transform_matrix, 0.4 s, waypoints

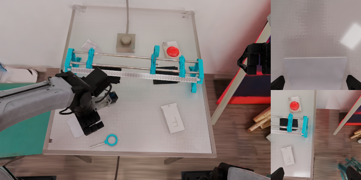R 274 -355 306, 47 1 -88, 0 -100 -1, 95. L 228 111 13, -1 2 -100, -88 -48 0, 95. Camera 11 -17 701, 43 -6 -90, -3 -100 5
right matrix: 0.880 0.003 0.474 0.274 -0.003 -1.000 0.012 -0.355 0.474 -0.012 -0.880 0.306; gripper: 0.095
left matrix: 0.481 -0.877 -0.008 0.228 -0.877 -0.481 0.018 0.111 -0.019 -0.002 -1.000 0.013; gripper: 0.095

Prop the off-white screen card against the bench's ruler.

right matrix: 0.880 0.003 0.475 0.274 -0.003 -1.000 0.012 -0.355 0.475 -0.012 -0.880 0.306
left matrix: 0.501 -0.865 -0.007 0.226 -0.865 -0.501 0.017 0.113 -0.019 -0.002 -1.000 0.006; gripper: 0.069
